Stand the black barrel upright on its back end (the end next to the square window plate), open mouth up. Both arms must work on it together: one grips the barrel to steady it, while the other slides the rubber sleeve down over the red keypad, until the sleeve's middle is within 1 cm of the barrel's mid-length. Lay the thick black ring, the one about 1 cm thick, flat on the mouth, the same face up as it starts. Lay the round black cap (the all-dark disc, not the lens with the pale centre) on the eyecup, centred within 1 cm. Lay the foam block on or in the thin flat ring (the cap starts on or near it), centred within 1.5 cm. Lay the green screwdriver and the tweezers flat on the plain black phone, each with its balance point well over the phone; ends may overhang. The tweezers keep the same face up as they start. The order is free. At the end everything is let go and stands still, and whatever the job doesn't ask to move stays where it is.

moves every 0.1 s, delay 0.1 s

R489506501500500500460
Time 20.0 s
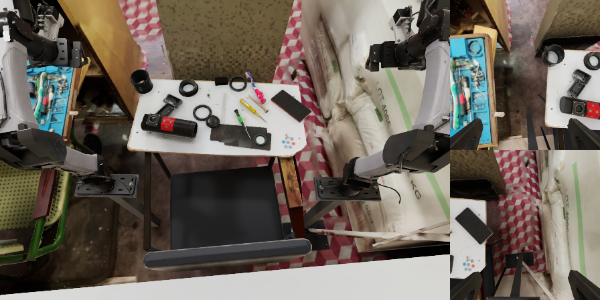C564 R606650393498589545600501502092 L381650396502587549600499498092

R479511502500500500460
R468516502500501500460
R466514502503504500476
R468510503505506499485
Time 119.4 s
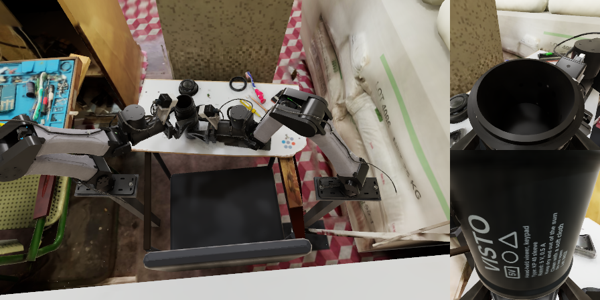C564 R461708378401507512512500599064 L463691379578526557559502419073

L499504501502499497500
L499501501502499497500
L499501501502499497500
L499504501
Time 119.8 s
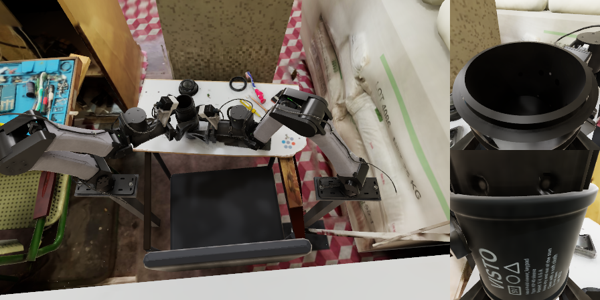C564 R461708378401507512512501599064 L463694379578525557559502419073

L499506501
L499506501
L499504501
L499504501
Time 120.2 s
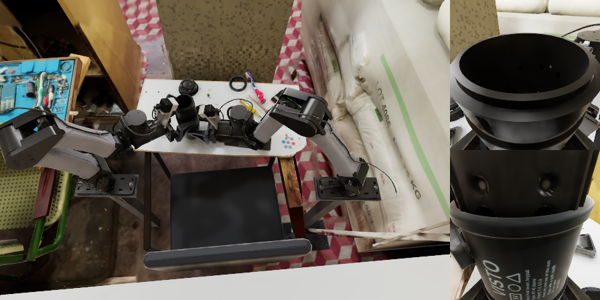C564 R461708378401507512512501599064 L463695379578523558559502419073

L499504500
L499505500
L498505500
L498505500
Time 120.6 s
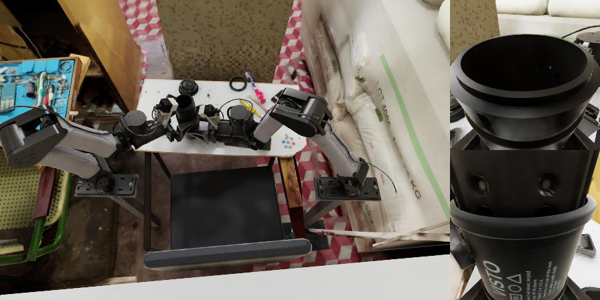C564 R461708378401507512512501599064 L463695380579521558559502419073

L498505500
L498505500
L498504500
L499504500
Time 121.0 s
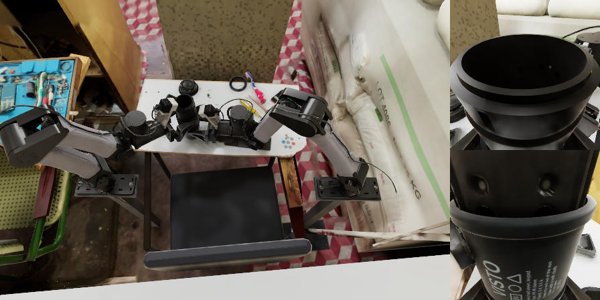C564 R461708378401507512512501599064 L463695380579521558559502419073

L499504500
L499504500
L499504500
L499504500
L498504500
L499504500
L499504500
L499504500
L499504500
L499504500
L499504500
L499504500
L499503500
L499504500
L499503500
R499500501501500500529 L499503500499500501518
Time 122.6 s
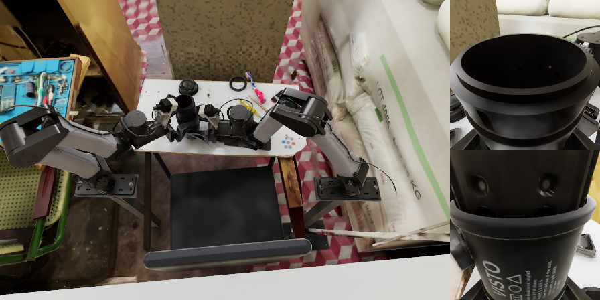C564 R461708378401507512512501599064 L463695380578521558559502420073

R499500500501500500529 L499503500499500501518
R499499500501500500526 L500498500500501499511
R497484502503501505500 L504486501503501495500
R496475503505501508500 L505484500503502494500
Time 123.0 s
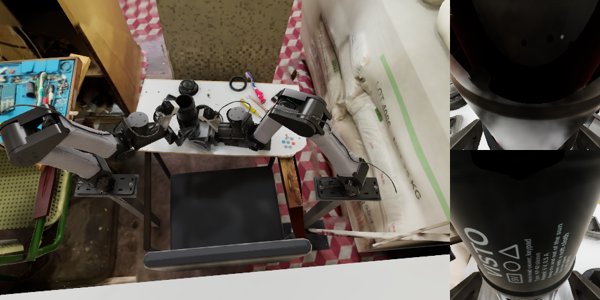C564 R462715378402516511512504599091 L462700379576528559561502420090

R496475503505501508500 L506484500503502494500
R496475504504501508500 L505484501503502494500
R496476503504501508500 L505484500504502495500
R497478503504500507500 L502484499503502497500
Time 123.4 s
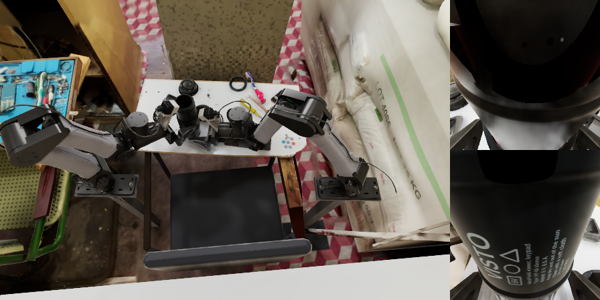C564 R462714378402514512512503599091 L462699379576527559561502421090

R497482502503500506500 L499485497501502499500
R500474501502500504500 L495486494498501502500
R502466500 L492495493495501507500
R515462499 L490501492492501510500
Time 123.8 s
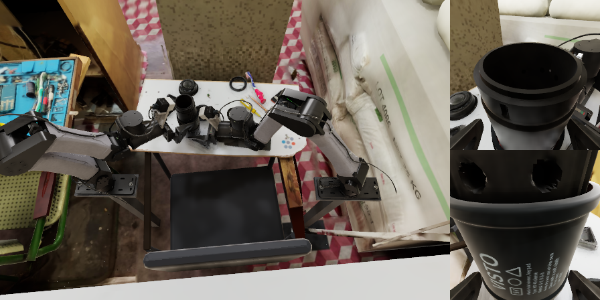C564 R461709378401509512512501599091 L461692379578521559560501420090

R529467496 L489506492491501512500
R531486495498499496500 L490511492491501512500
R535497503496503494500 L490511492490500513500
R538499508494507493500 L489510492490500514500
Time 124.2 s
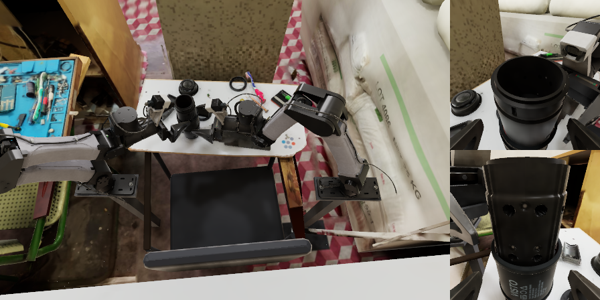C564 R467696378401504514514499599091 L458688377577526558560501420090

R533501507494506493500 L491506493491500512500
R525501515492511493500 L489504493491500511500
R520506524490516492500 L487505492490500513500
R521514531486521489500 L485502491490499513500
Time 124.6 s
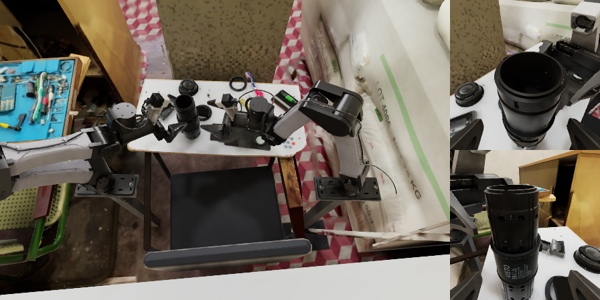C564 R475691380402505520520500598091 L456687375575535557560501420090

R523516535484524488500 L484499491490499513500
R524517537484526488500 L483500491489499513500
R524517537484527488500 L481502492489498514500
R523516538484527489500 L479502493489497513500
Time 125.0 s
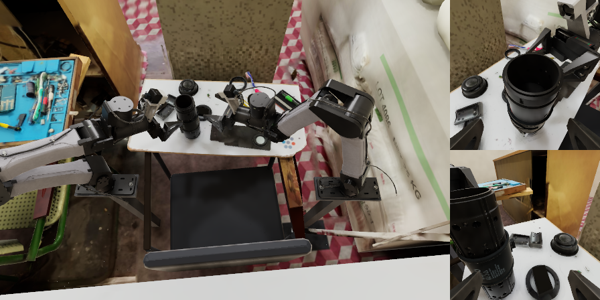C564 R480691388409514539540507591091 L452684374571544555561501421090

R522512540484527490500 L478501493489497512500
R522507540485527491500 L476501496489495511500
R523506540485528491500 L475500497490495510500
R525507538485528491500 L475501500491494509500
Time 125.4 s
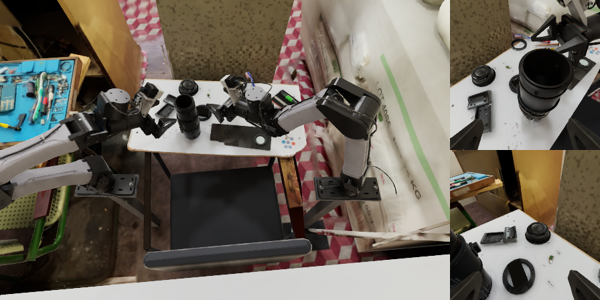C564 R484692398422524558562513578091 L447682374564553555565501424090

R526508537485528490500 L475501502492493508500
R528509536485528490500 L476501503493492506500
R529509535485528490500 L477500505494492505500
R530511534485528490500 L477500506495492504500
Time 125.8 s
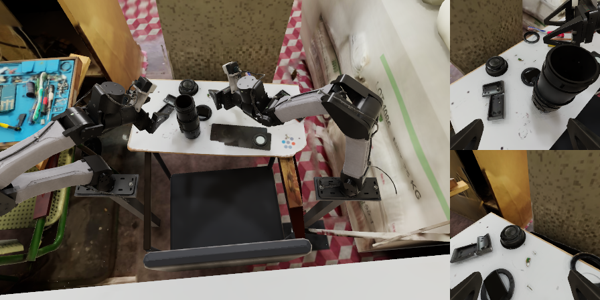C564 R488690409440534572579516559091 L440681377556559558572501430090

R530515533485528489500 L478498507495492503500
R531523531484528488500 L479497507495492503500
R531534529483528486500 L480496507496492503500
R532546526481528484500 L480497507496492503500
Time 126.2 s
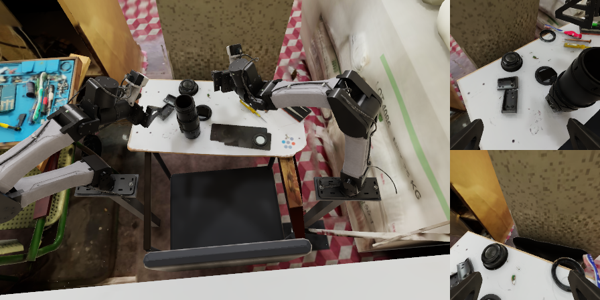C564 R492683421461541582592520534091 L433679382548560564580501440090

R533550523481528484500 L480498507495492503500
R534553520482528484500 L479498507495492503500
R534554517482528485500 L481498507495492503500
R533557512483527485500 L484500505495494503500
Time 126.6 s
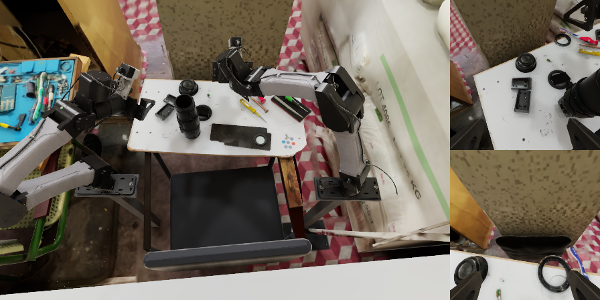C564 R495689430483553583598517509091 L426677387541561568586501449090

R532556507484525485500 L488501503495496503500
R532553502486522485500 L490501501495497503500
R531544498488517487500 L493501499496499503500
R530539497490514488500 L495501498496499502500
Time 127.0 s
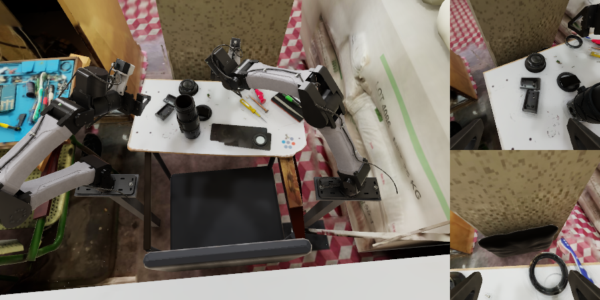C564 R497697433498560580599514492091 L423677389537562570588501453090

R528535497491512488500 L495502497496500502500
R524533498492511489500 L496502497496500502500
R523534498492510489500 L496501497496500502500
R524534497492509488500 L497501497496500503500
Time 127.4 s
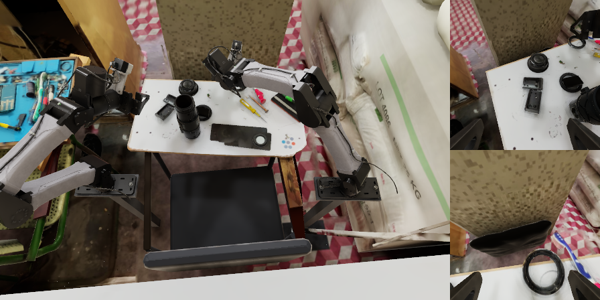C564 R499702434506564577598512483091 L422677389535562570589500455090

R523533497492509488500 L497501498496500503500
R524533497493509488500 L496501498496500502500
R524530497493508489500 L496501497497500502500
R524527496494507489500 L497501497497500502500
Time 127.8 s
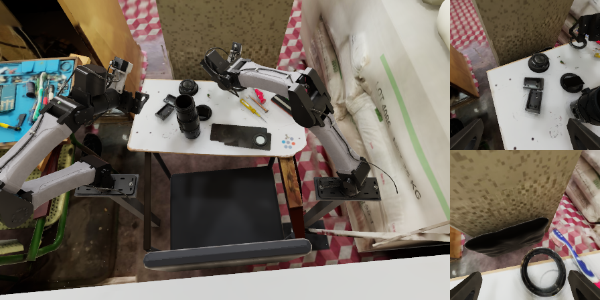C564 R499705434509565575597511479091 L422677390534562570590500456090

R523523496494506489500 L499502496497501502500
R522521496495505489500 L499502496496501503500
R521521496495504489500 L499502496497501502500
R521522496495504489500 L499501496497501502500
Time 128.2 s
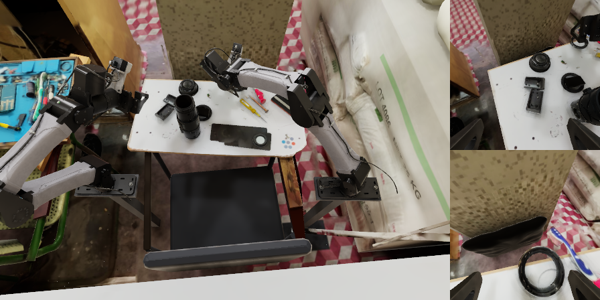C564 R500705434511565575597510477091 L421676390534563570590500456090

R519521496495504490500 L499503497
R515515496495503492500 L500502498
R510506496497501495500
R505500497498500497500
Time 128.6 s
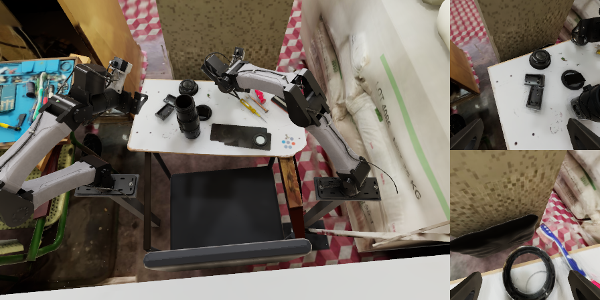C564 R504711434518567572596502473091 L421677389533565568590500456090

R502498498
R501497498
R499497499
R498496500
